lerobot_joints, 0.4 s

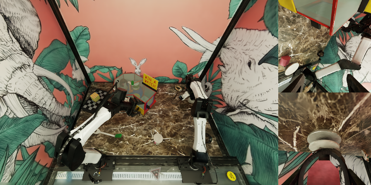R joints -6 149 142 -73 29 -111, 523 -441 66, 11 -51 -85, 98 21 0, 70. L joints -27 78 64 -28 37 -83, 284 44 237, 24 -81 -53, 49 -37 79, 67. Camera -122 58 874, 65 0 -76, 1 -100 1
{"right_j1.pos": -6.2, "right_j2.pos": 148.7, "right_j3.pos": 141.6, "right_j4.pos": -72.9, "right_j5.pos": 29.3, "right_j6.pos": -110.8, "right_grip.pos": 76, "left_j1.pos": -27.3, "left_j2.pos": 78.0, "left_j3.pos": 64.2, "left_j4.pos": -28.0, "left_j5.pos": 36.8, "left_j6.pos": -82.6, "left_grip.pos": 73}

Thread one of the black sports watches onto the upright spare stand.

{"right_j1.pos": -6.2, "right_j2.pos": 148.7, "right_j3.pos": 141.6, "right_j4.pos": -73.0, "right_j5.pos": 29.1, "right_j6.pos": -110.8, "right_grip.pos": 65, "left_j1.pos": -37.1, "left_j2.pos": 88.4, "left_j3.pos": 72.8, "left_j4.pos": -46.2, "left_j5.pos": 34.0, "left_j6.pos": -86.5, "left_grip.pos": 93}
